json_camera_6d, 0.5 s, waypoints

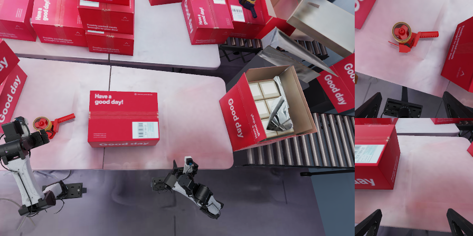R 30 247 1205, -22 -65 72, 96 -2 27, 95. L -669 98 1007, -26 -7 96, 92 -34 22, 88. Camera 1415, 24 -31 -92
{"right": {"position": [0.030, 0.247, 1.205], "rotation": [0.165, -0.757, -0.633, 0.962, -0.018, 0.273], "gripper": 0.095}, "left": {"position": [-0.669, 0.098, 1.007], "rotation": [-0.309, -0.938, -0.155, 0.915, -0.338, 0.218], "gripper": 0.088}}

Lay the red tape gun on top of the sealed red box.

{"right": {"position": [0.030, 0.247, 1.205], "rotation": [0.165, -0.757, -0.633, 0.962, -0.018, 0.273], "gripper": 0.095}, "left": {"position": [-0.681, 0.050, 1.052], "rotation": [-0.692, -0.703, -0.164, 0.672, -0.710, 0.210], "gripper": 0.081}}
